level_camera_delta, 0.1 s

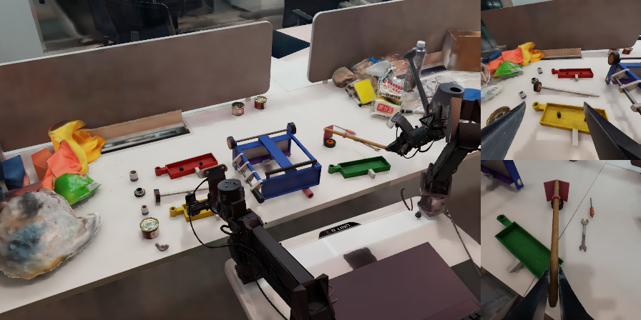R 510 855 1210, -58 70 43, 59 -2 81, 12. L -105 810 940, -51 24 83, 86 6 51, 88. Camera 930, 0 60 80, 100 0 0

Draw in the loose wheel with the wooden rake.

R501505488496500502488 L500500500
